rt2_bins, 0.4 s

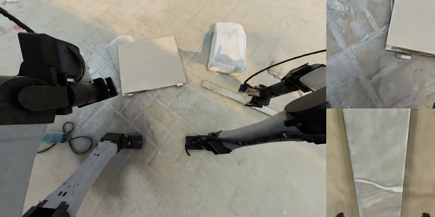R 246 -505 30, 1 -2 -100, 89 -45 2, 69. L 208 246 216, 43 19 -88, 38 -93 -2, 93. Camera 62 4 550, 24 1 -97, 1 -100 0

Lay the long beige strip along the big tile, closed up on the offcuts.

0 128 128 126 128 128 128 69 126 135 132 126 133 128 0
